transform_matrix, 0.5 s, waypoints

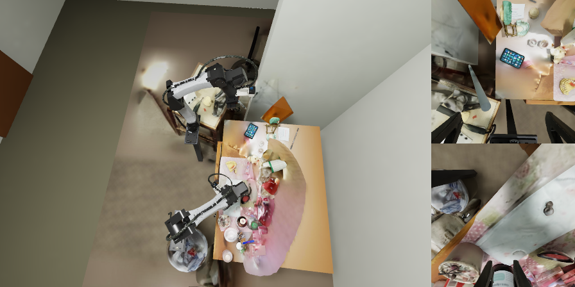R 248 -141 80, 2 -6 -100, 70 71 -3, 23. L 268 355 299, 46 1 -89, 2 -100 0, 93. Camera 193 -210 1236, -3 33 -94, 100 8 0
right matrix: -0.712 0.702 0.021 0.248 0.700 0.711 -0.065 -0.141 -0.060 -0.031 -0.998 0.080; gripper: 0.023
left matrix: 0.890 0.021 0.455 0.268 0.020 -1.000 0.006 0.355 0.455 0.004 -0.890 0.299; gripper: 0.093

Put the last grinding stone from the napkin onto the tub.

right matrix: -0.785 0.615 0.073 0.269 0.610 0.789 -0.080 -0.070 -0.107 -0.018 -0.994 0.056; gripper: 0.024
